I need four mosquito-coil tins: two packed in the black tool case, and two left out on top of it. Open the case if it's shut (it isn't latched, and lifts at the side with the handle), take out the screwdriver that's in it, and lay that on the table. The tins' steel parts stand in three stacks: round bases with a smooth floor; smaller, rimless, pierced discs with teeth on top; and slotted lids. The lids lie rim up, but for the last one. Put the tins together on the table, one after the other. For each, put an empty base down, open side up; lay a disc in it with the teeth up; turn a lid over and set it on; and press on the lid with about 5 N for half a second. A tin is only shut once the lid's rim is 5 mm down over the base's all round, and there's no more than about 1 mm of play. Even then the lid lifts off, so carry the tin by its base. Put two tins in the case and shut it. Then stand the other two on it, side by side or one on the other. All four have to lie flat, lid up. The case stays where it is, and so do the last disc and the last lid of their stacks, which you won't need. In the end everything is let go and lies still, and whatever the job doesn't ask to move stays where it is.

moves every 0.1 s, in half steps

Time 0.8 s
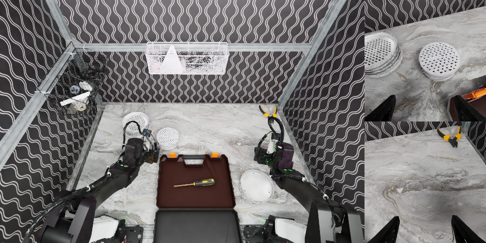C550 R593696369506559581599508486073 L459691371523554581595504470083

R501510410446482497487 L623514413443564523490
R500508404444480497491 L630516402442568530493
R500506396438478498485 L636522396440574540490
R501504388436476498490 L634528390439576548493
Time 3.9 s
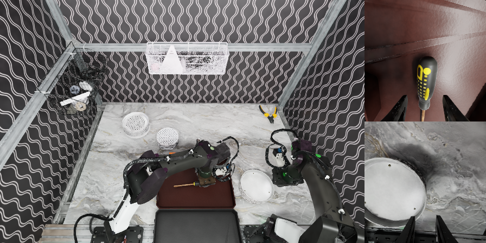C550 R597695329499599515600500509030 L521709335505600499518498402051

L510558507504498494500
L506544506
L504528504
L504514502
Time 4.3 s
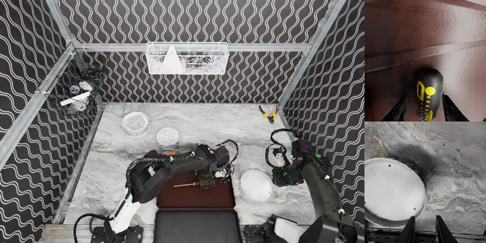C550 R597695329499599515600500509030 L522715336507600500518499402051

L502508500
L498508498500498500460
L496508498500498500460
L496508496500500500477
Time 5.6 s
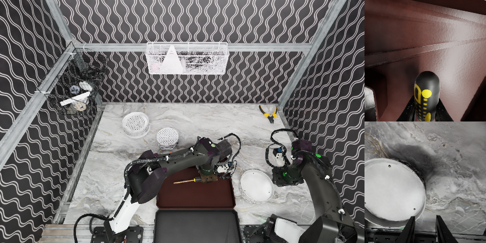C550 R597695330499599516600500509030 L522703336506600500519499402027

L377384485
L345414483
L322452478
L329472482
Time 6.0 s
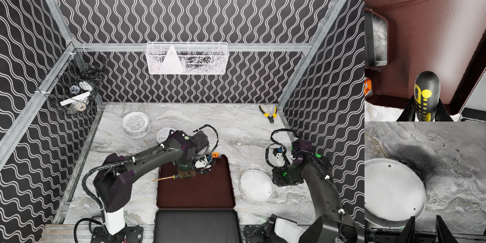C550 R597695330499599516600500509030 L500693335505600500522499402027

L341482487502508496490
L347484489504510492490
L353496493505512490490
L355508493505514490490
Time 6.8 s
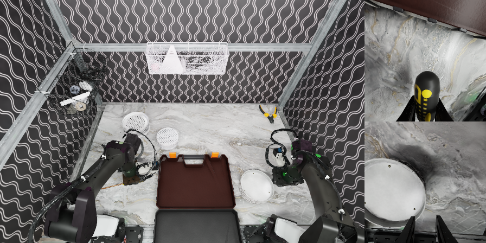C550 R597695330499599516600500509030 L445702331504600497528496404027

L465508510509522489490
L493494510512520491490
L511486509510516491490
L514486505508510492490
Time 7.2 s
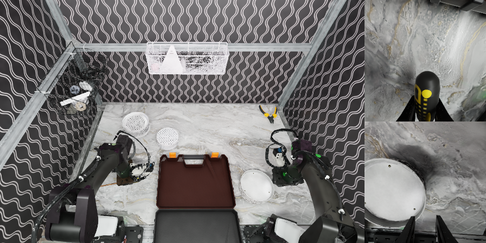C550 R597695330499599516600500509030 L438704332505600499522498402027

L514486501506506492490
L514486499504506492490
L510488499504504494490
L508492500
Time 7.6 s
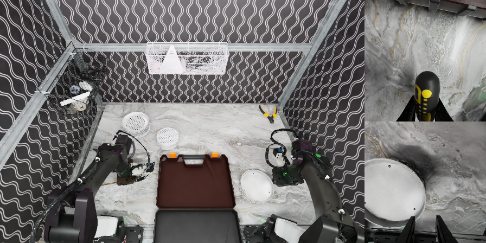C550 R597695330499599516600500509030 L440703333508600501519500402027

L504494498
L502496498
hold
hold
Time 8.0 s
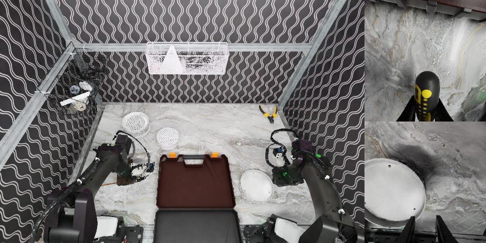C550 R597695330499599516600500509030 L440703332508600501519499402027

hold
L500498504
L500498504
L500498504
L498498504
L500498504
L500498504
hold
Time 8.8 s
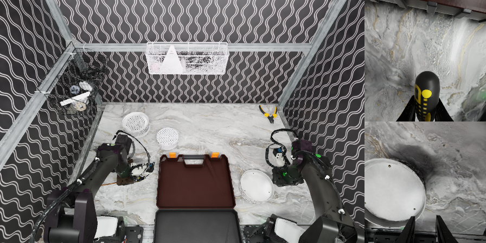C550 R597695330499599516600500509030 L440703332508600501519499402027

hold
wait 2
L498532500
L498562500
L498580498
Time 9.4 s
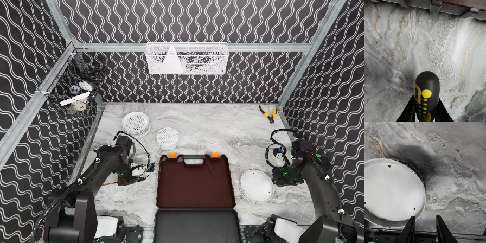C550 R597695330499599516600500509030 L440705333509600503519501402027

L498584494
L498566502
L500552504
L500536504
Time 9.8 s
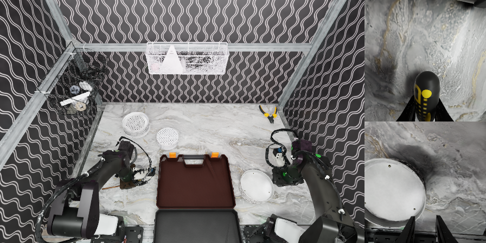C550 R597695330499599516600500509030 L440715333508600502519500402027

L498526498
L498520494496498500523
L497518488494498500523
L497518486494498500518
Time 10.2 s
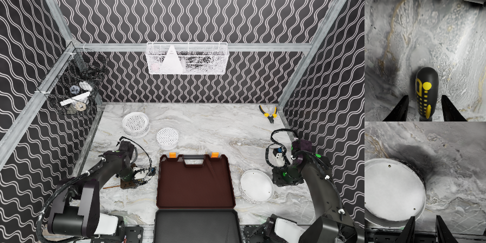C550 R597695330499599516600500509030 L440715334509600504519502402048

L497518486494498500500
L497484486494498500500
L497448488
L509418514496476498500
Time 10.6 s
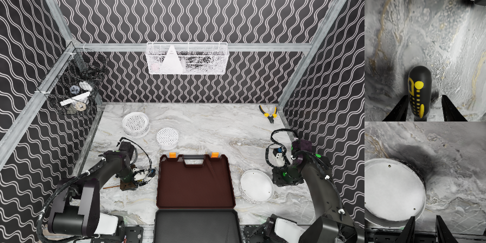C550 R597695330499599516600500509030 L440714333508600500520499402048

L522398541500452494500
L534416560497422488500
L544442562491402483500
L548472563485388479500
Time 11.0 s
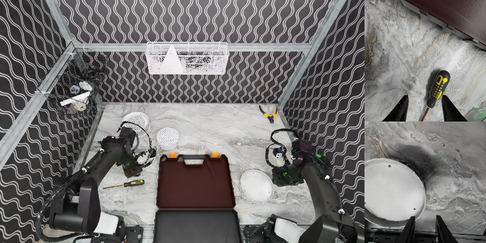C550 R597695330499599516600500509030 L445701344512599506551499414048

L550482571485382479500
L553482581489378477500
L553484589491376477500
L552486595492376474500
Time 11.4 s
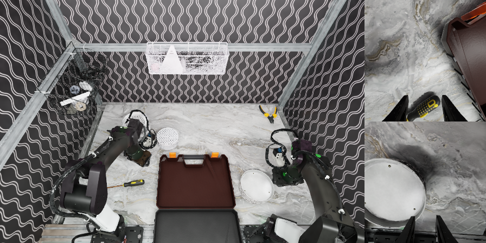C550 R597695330499599516600500509030 L452701355517598506589487456048

L552486599494376474500
L552486603496376474500
L554484605496376472500
L552484607496376470500
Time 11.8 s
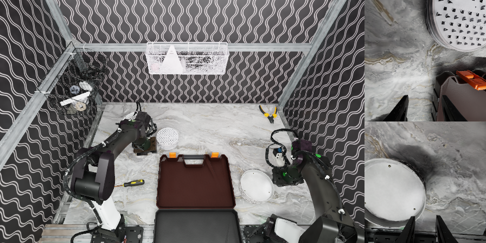C550 R597695330499599516600500509030 L459701366521597512597478505048

L551484609496376470500
L548484603496382470500
L546484599496388470500
L528486570499420480500
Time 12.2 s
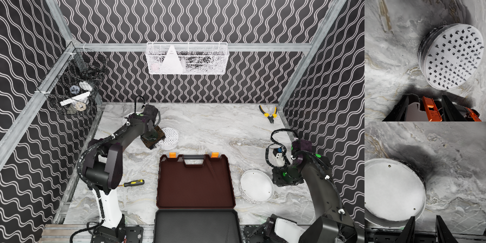C550 R597695330499599516600500509030 L468700381525594522572467561048

L513488545501448488500
L500490526504472496500
L497490520506484500500
L497490520506492502500
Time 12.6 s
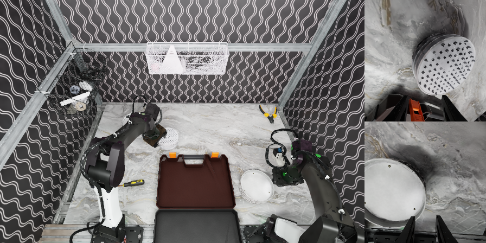C550 R597695330499599516600500509030 L469700384526594524561465572048

L497492518506496504500
L497492516506498504500
L497496512506498504500
L498500506
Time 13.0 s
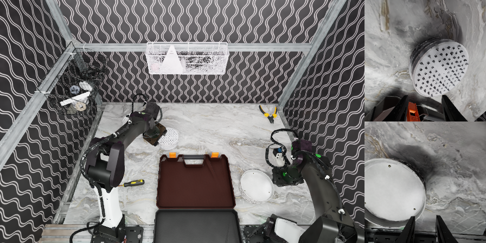C550 R597695330499599516600500509030 L469699386524593527559464572048

hold
hold
hold
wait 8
R498528506 L496518506
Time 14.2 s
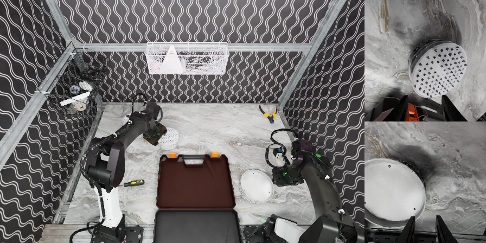C550 R597695330499599516600500509030 L469699386523593528559463572048

R499558514 L495534512
R499572512 L495544512
R497572512 L494548506
R499552514502500500494 L496542502
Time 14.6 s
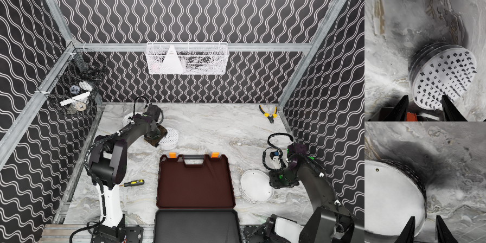C550 R597704330498599514600500509029 L469705387523593527559464572048

R499544512504500500494 L498534502
R498532506 L498522504
R496522502 L498514504
R496514500 L498510500
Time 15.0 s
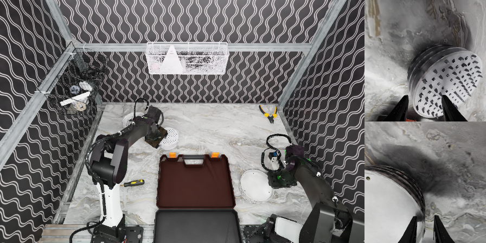C550 R598707332499599516600500509025 L469707388524593528559463572048

R496512498 L496510498
R494512494 L496510496
R494512492 L496510494
R494512492 L496510494
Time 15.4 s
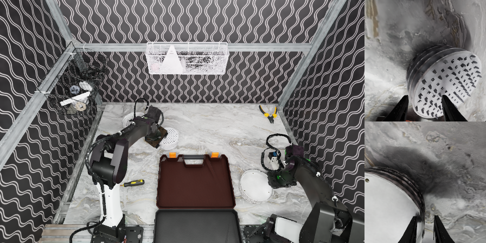C550 R597708333499599517600500509025 L469707388524593529559462571048

R496510492 L496510494
R498508492 L496508492
R500506492 L496508492
R500506492 L496508492
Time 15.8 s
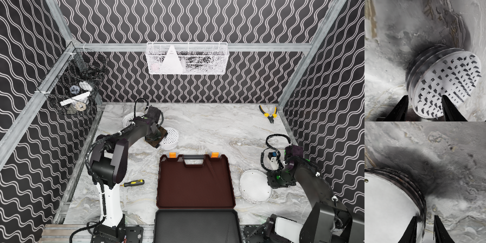C550 R597708333498598517600501509025 L469707388524592529559462571048

R500506492 L496508492
R502506494 L496508492
R502504494 L496508492
R502504494 L496508492
R502504494 L496508492
R502504494 L496506494
R502504494 L496506496
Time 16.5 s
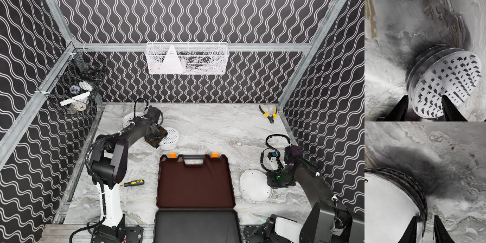C550 R597708333497598517600501509025 L469707388525592529559462571049

R502504494496500498475 L494508492504500496493
R502504494496500498475 L491510488509500489493
R506502494496500496491 L489510487515500485490
R510502493496502496500 L487510483517500485493
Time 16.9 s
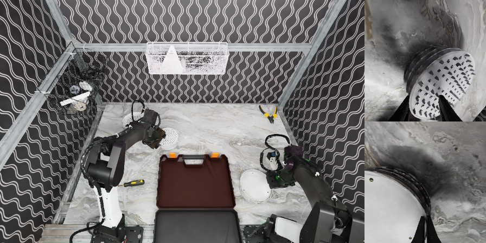C550 R596708333496598517600503510004 L469707388530589535557454568040

R510502493496502496500 L489510483517500485492
R508502494 L489508485517500485494
R508472494 L491508485517500485493
R510444493 L491508486515498485495
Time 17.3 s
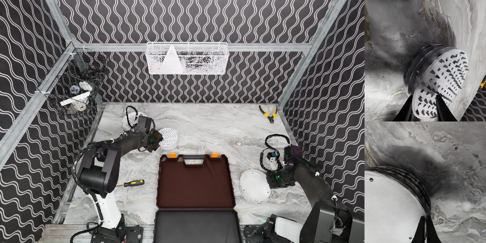C550 R596708332496599515600502509004 L468707387540579547552439560032

R501426522 L493506486517498485494
R492414561 L495506488515498483495
R475436612 L495506488517498483494
R464460642504504500497 L495504490515498483500
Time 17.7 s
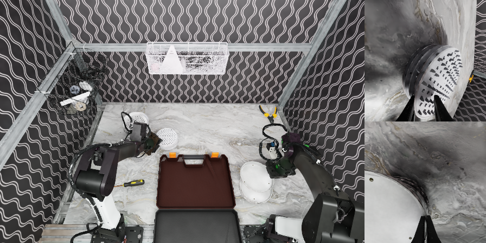C550 R594699342498599512599500511004 L467708387547569555546427551027

R456476663504508500497 L497504490515496481500
R454476675508512500497 L497504490515496481500
R447470681514512499497 L498504492517496481500
R441468680514514501497 L498502492517498481500
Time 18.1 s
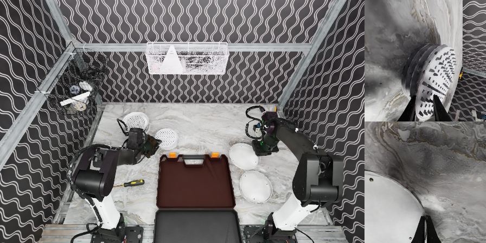C550 R586700368499599511599500510004 L466708386553557563538418543025

R432470664512512501497 L500502494517498479500
R429472648508512502497 L502500498519498479500
R431474626504512502497 L502500500511498483500
R434474608502512502497 L502500500505500490500
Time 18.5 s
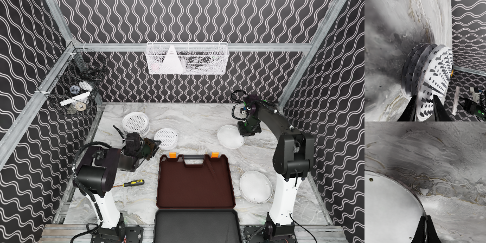C550 R574699394499599515600500507004 L466708385557547568531412535025

R437490578500512502497 L502486498505500488485
R435506556500512500497 L500476494511500485485
R444534503498510500497 L500468492513498483488
R450550471500508500497 L500458496515500481490
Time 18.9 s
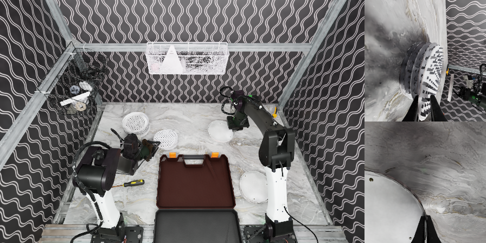C550 R565702402500599514600499504004 L465707384559541570527409531018

R463554452502508502497 L502446502515500483491
R468530466514508503497 L504440506513500485492
R476480507526506506497 L504434506511500487490
R484460527526504506497 L504424506511500489490
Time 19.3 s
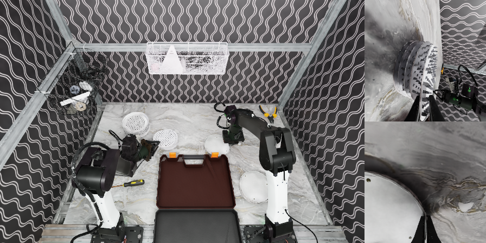C550 R560717389503600505600497502004 L465704383560536571522407528015

R488458537522504505497 L504418506514500491490
R492458533518502505497 L502424506512500491495
R493458524516502503497 L502442506508500492500
R493458522514500503497 L504450506508502494500
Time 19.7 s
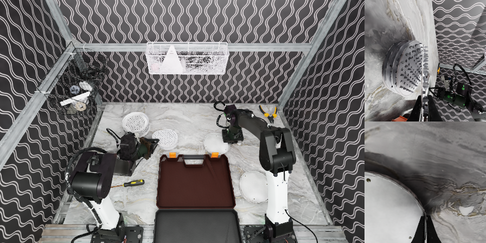C550 R560717391502600509600498500004 L465698383561533572520406527011

R495460520514500503497 L504450508510502493500
R495466518512500503497 L505452510510502495500
R495478514508500502497 L505452510512502495500
R496490508 L505452510512502495500
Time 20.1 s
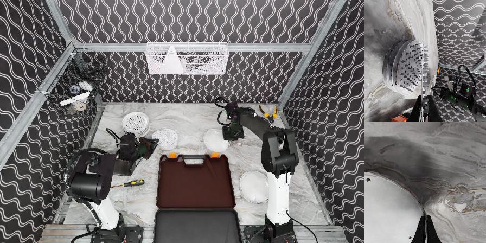C550 R559712393501599515600499500004 L465698383561534572520406528011

R498500504 L507454512512502495500
R500504500 L507456512514502495500
R500504500 L507458514514502497500
R500504500 L505460514514502497500
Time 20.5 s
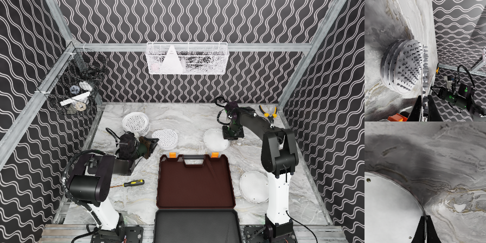C550 R559711393501599515600499500004 L465697383561534572518406529011

R500504500 L505468510514502499500
R500506498 L504480506510502499500
R500506498 L502490502506502500500
R500506498 L502494502
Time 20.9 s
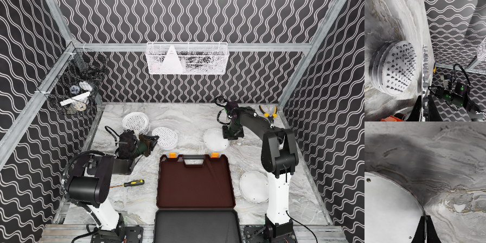C550 R559711394501599516600499500004 L465693384562530573518405524011

R500506498
R500506498
R502506496
R502506496
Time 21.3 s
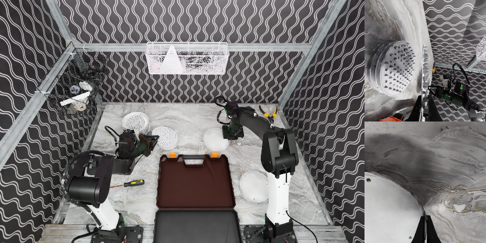C550 R559711394501599516600499500004 L465692384562529573518404523011

R502506496
R502506496
R502506496
R502506496
R502506496
R500506496
R502506498
R500520502
R498534506
R498540506
R498540506
R500526504
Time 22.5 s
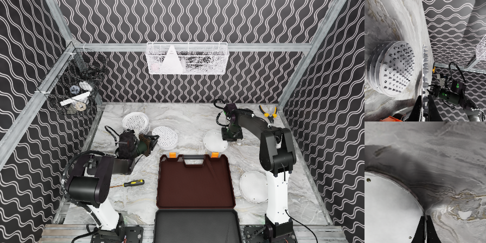C550 R559716394501599514600499500004 L465692384562529573518404523011

R500514506
R498508506502500502517
R500506504502500502517
R500506502500500500513
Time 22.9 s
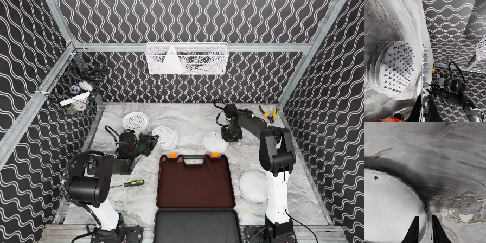C550 R559716394501599515600499500020 L465692384562529573518404523011

R500508500
R500488500
R500472500
R500444496504490500500
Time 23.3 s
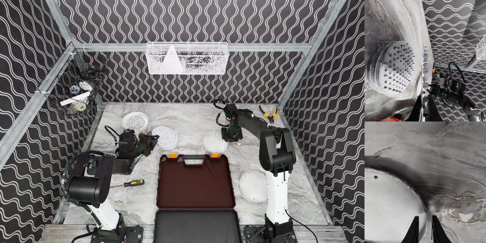C550 R559716394501599515600499500020 L465692384562529573518404523011

R500416496510482499500
R497412484528452496506 L526484502498506502500
R495404478546426493506 L554468505496514502500
R492408474560406490508 L595450510492524506500
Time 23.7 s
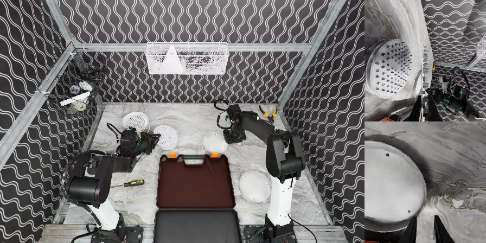C550 R560709388499598522598496520026 L470690386565530570519405523011

R484412493570396490505 L629442508490534509500
R478420507576392490508 L647460505489540513500
R475422510579392487505 L650488503485540515500
R477418509583392489508 L650528501477542519500
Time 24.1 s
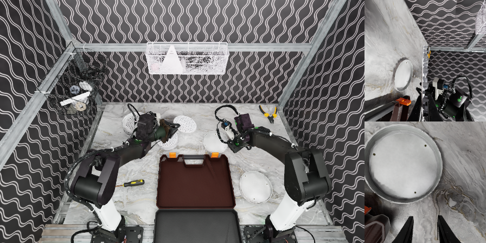C550 R559704381487589544576480562035 L495676390578530555527405514011

R476410507587394489505 L650554499473542524500
R478404507594396490508 L646568497475542524500
R474402504598398490505 L642568496479544523500
R470402496602400490508 L616570493483536521500
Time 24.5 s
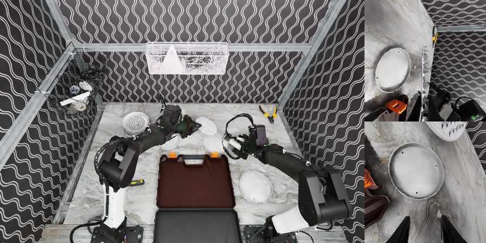C550 R559698378466572561541453578045 L520681393585540535538409512011

R467398490606400492506 L589572489483530519500
R467394484612404493509 L545560481485518515500
R467390478616406495506 L517544483487510511500
R466392472614416499507 L501530484490506507500
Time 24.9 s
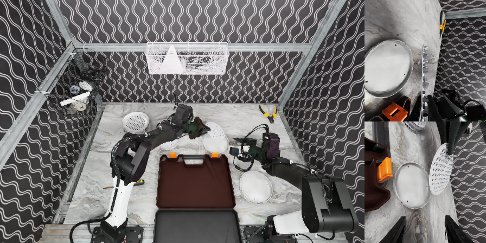C550 R557692375440545566510422562055 L529687392585547525545412512011

R468394468612422501500 L501520490492504504500
R470404468600434504505 L502516492494502502500
R476418465588444503500 L502516494494502502500
R480426467578454503500 L500516494
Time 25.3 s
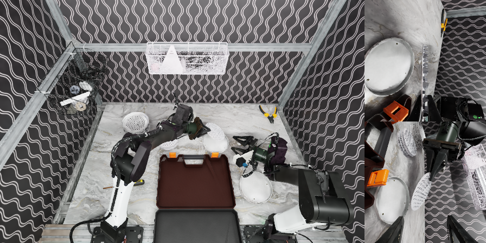C550 R555685372423520560501405532061 L529688391585547524546412512011

R486430467570462506500 L500516496
R490444475552474503500 L500510498
R495454480536482502500 L500504498
R497460486524488501500
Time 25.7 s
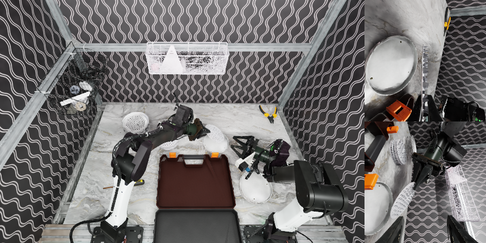C550 R553678369415504552500400507061 L529690391584549522547413514011

R499474490514494501500
R502482494508496502500
R504488496506498500500
R504492496
